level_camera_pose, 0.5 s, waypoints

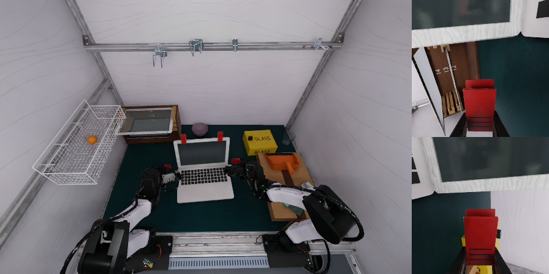R 188 770 501, -18 40 90, 7 -91 41, 26. L -242 784 469, -4 40 91, -6 91 -41, 27. Camera 890, 0 75 66, 100 0 0
R547693375482540590507409541026 L440696367496540591494591459027

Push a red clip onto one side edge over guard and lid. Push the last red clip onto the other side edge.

R550690392494517598498401517000 L439690382490516598502599484000
